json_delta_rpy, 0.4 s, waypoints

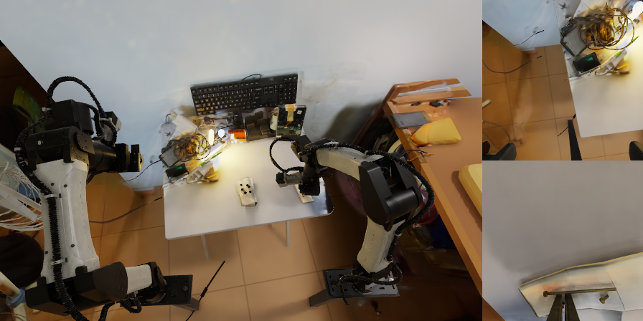R 303 -195 18, -6 -3 -100, 98 -18 -5, 3. L 275 355 301, 47 -1 -88, 1 -100 2, 94. Camera -106 37 848, 56 0 -83, -3 -100 -2

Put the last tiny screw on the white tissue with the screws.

{"right": {"position": {"x": 7.8, "y": -1.0, "z": 9.1}, "rotation": {"roll": 0.7, "pitch": -2.5, "yaw": 0.5}, "grip": 0.14}, "left": {"position": {"x": -0.1, "y": 0.0, "z": 0.1}}}
